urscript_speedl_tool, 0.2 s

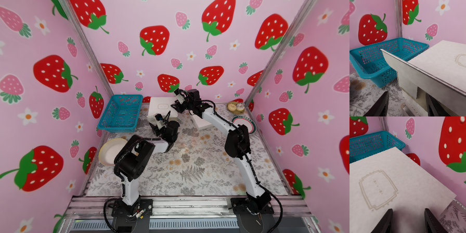R -5 610 617, -72 42 55, 60 -1 80, 45. L -138 646 489, -69 9 72, 72 1 69, 52. Camera 798, 0 77 64, 100 0 0

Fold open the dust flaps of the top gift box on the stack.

speedl(in_tool([-0.003, 0.000, 0.002, 0.00, 0.00, 0.00]), a=5) # right
rq_move(132) # right
speedl(in_tool([0.000, -0.027, 0.034, 0.08, -0.02, 0.02]), a=5) # left
rq_move(114) # left
